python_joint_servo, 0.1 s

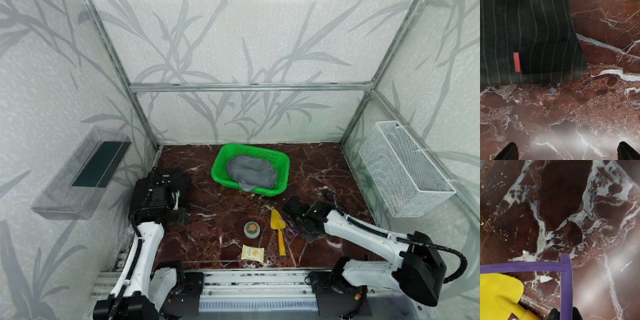R joints 46 71 46 -59 17 97, 179 -194 84, 26 -14 -96, -79 -61 -12, 5. L joints 5 54 41 -52 1 2, 219 321 117, 41 3 -91, 5 -100 -1, 69. Camera -122 58 885, 64 0 -77, 0 -100 -1
right.servo_j([0.796, 1.248, 0.799, -1.032, 0.290, 1.698])
right.gripper.move(0.005)
left.servo_j([0.090, 0.940, 0.712, -0.912, 0.012, 0.034])
left.gripper.move(0.069)

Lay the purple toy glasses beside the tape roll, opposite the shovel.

right.servo_j([0.914, 1.375, 0.924, -1.025, 0.286, 1.711])
right.gripper.move(0.000)
left.servo_j([0.141, 0.940, 0.714, -0.921, 0.058, 0.114])
left.gripper.move(0.070)
